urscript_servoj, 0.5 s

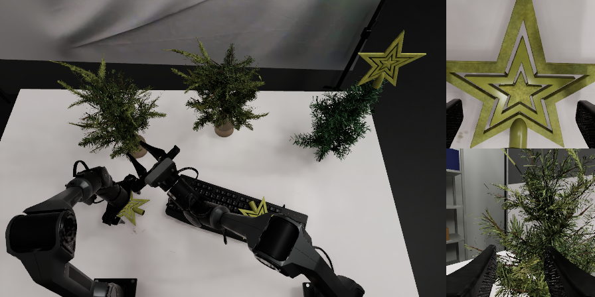R joints 60 130 -83 13 -54 -10, 356 225 253, 63 75 20, 77 -64 -1, 42. L joints 5 106 -47 -11 41 -57, 270 300 20, -5 -13 -99, 94 -34 0, 99. Camera 1 -4 978, 45 0 -89, 1 -100 1
servoj([1.0420, 2.2771, -1.4434, 0.2338, -0.9425, -0.1766]) # right
rq_move(149) # right
servoj([0.0827, 1.8434, -0.8228, -0.2005, 0.7084, -0.9911]) # left
rq_move(3) # left

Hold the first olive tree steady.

servoj([1.0338, 2.2812, -1.4435, 0.2414, -0.9270, -0.1947]) # right
rq_move(255) # right
servoj([0.0722, 1.8620, -0.8121, -0.2067, 0.6807, -0.9691]) # left
rq_move(0) # left
